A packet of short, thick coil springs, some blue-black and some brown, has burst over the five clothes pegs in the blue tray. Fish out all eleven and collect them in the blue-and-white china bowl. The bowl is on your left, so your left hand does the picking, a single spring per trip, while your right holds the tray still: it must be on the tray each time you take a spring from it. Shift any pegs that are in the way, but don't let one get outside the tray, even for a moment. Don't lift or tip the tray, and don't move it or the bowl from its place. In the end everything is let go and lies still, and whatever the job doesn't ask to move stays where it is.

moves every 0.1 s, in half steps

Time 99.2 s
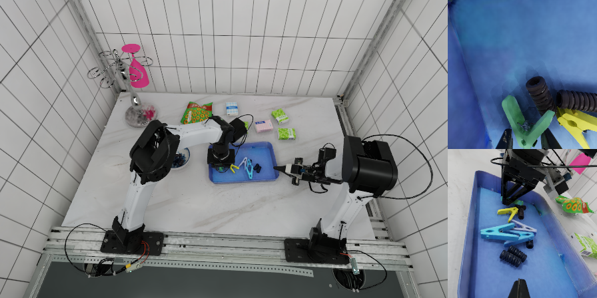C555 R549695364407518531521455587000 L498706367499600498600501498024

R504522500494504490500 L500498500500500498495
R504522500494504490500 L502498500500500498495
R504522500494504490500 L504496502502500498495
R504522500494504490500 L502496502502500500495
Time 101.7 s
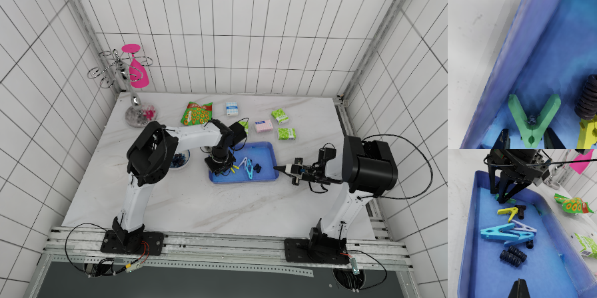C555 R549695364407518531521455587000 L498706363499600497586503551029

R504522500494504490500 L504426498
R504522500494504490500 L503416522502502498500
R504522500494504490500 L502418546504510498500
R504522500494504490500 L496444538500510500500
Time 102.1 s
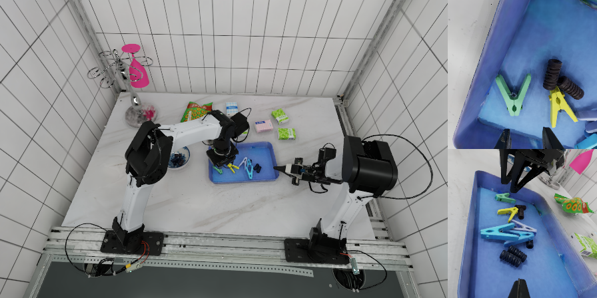C555 R549695364407518531521455587000 L501695367503600501587497549028

R504522500494504490500 L488482539496512504500
R504522500494504490500 L484514535492512508500
R504522500494504490500 L490530537492512508500
R504522500494504490500 L494532534492512508500
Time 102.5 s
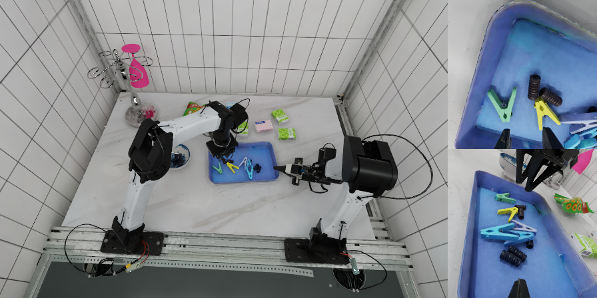C555 R549695364407518531521455587000 L500694373502600500589498546028

R504522500494504490500 L493524526494510506500
R504522500494504490500 L495516522496510504500
R504522500494504490500 L495514520496510504500
R504522500494504490500 L495516520496510504500
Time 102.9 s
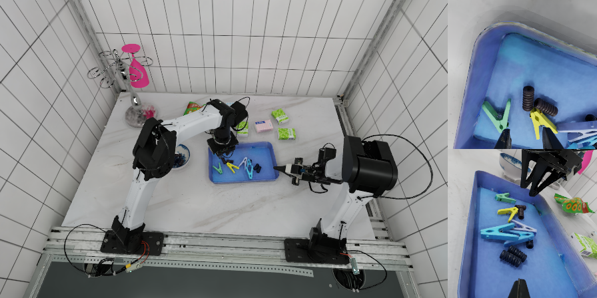C555 R549695364407518531521455587000 L501695376502600500591498542028

R504522500494504490500 L495520522494508504500
R504522500494504490500 L493522520494508506500
R504522500494504490500 L493522520494508506500
R504522500494504490500 L493518512496506504500
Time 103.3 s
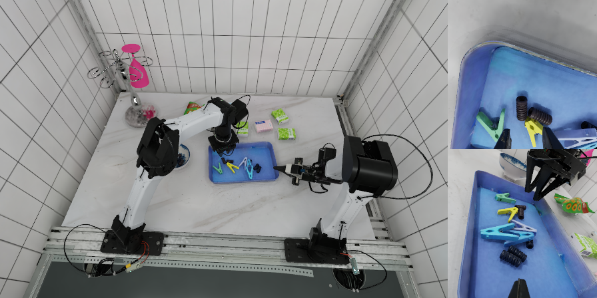C555 R549695364407518531521455587000 L501696379502600500592498539028

R504522500494504490500 L490516506496504504500
R504522500494504490500 L490514504496502504500
R504522500494504490500 L490514504496502504500
R504522500494504490500 L490514504496502504500
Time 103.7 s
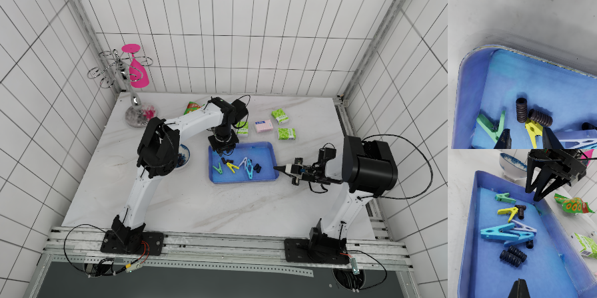C555 R549695364407518531521455587000 L501696379501600500593499538028

R504522500494504490500 L492514504496502504500
R504522500494504490500 L496510502
R504522500494504490500
R504522500494504490500
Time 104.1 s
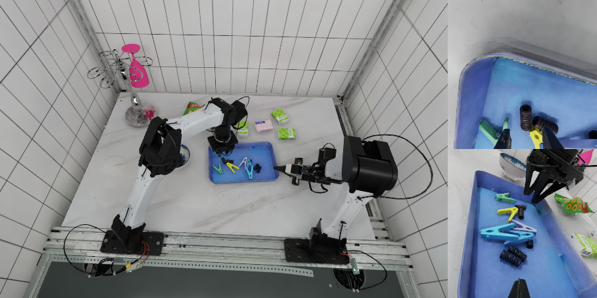C555 R549695364407518531521455587000 L500698380500600498593501537028

R504522500494504490500 L500496500
R504522500494504490500
R504522500494504490500
R504522500494504490500
R504522500494504490500 L500510500
R504522500494504490500 L498522500502500498500
R504522500494504490500 L498524500
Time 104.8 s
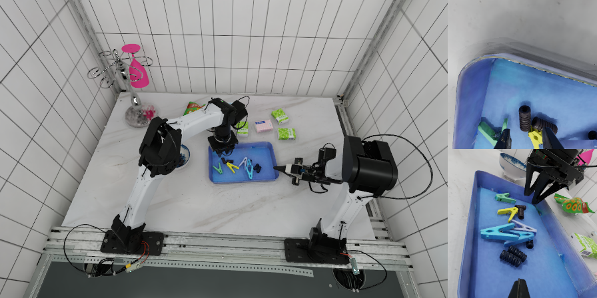C555 R549695364407518531521455587000 L500699380500600498593501537028

R504522500494504490500 L498528500
R504522500494504490500 L502520504
R504522500494504490500 L502520504
R504522500494504490500 L500524502
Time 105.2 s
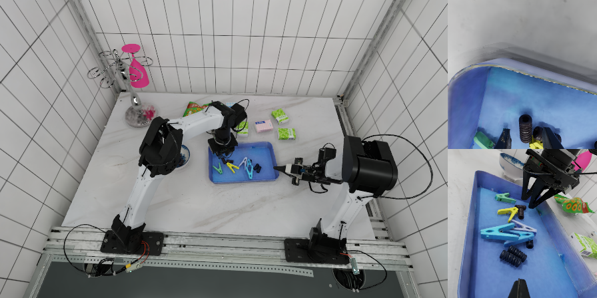C555 R549695364407518531521455587000 L500702380500600498593501537028

R504522500494504490500 L498526500
R504522500494504490500 L498526500
R504522500494504490500 L498526500
R504522500494504490500 L498522500
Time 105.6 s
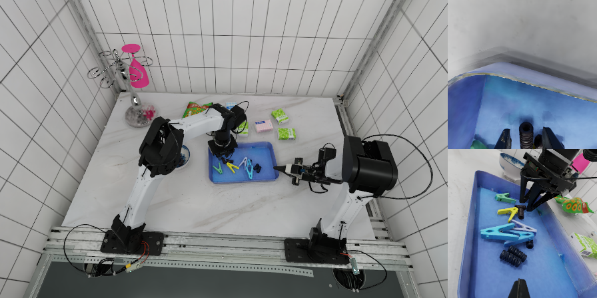C555 R549695364407518531521455587000 L500704380501600499593500537028

R504522500494504490500 L498516500
R504522500494504490500 L496516498
R504522500494504490500 L496516496
R504522500494504490500 L496514496
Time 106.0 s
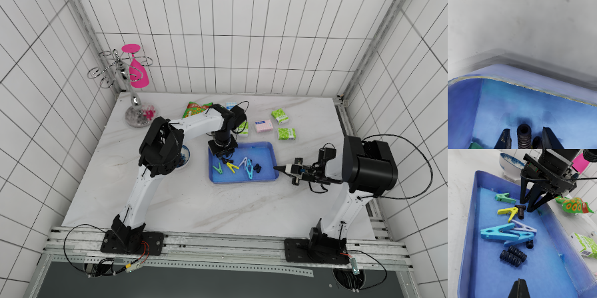C555 R549695364407518531521455587000 L500705380501600499593499537028

R504522500494504490500 L496514498
R504522500494504490500 L496512498
R504522500494504490500 L498508500
R504522500494504490500 L498504500
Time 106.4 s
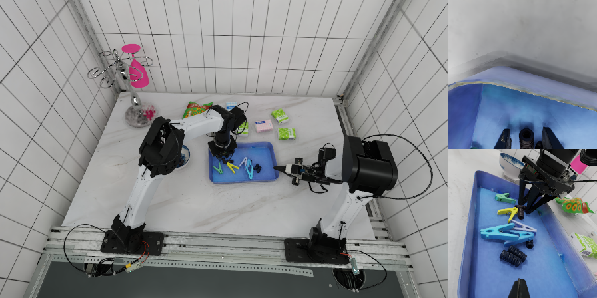C555 R549695364407518531521455587000 L500706380501600499593500537028

R504522500494504490500
R504522500494504490500
R504522500494504490500
R504522500494504490500
R504522500494504490500 L500502498500500502495
R504522500494504490500 L500500498500500502495
